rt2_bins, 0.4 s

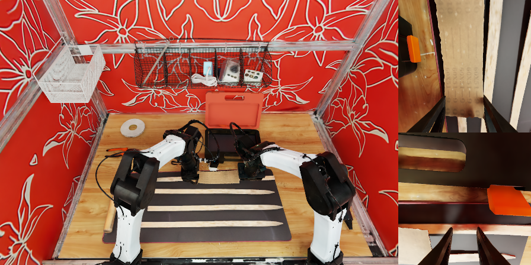R 348 -132 20, 18 -2 -98, 0 -100 2, 38. L 344 92 42, -4 -24 -97, -100 1 4, 58. Camera -124 69 875, 65 0 -76, -1 -100 -1

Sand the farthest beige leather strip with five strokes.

0 128 128 128 128 128 128 156 128 130 125 129 128 128 142
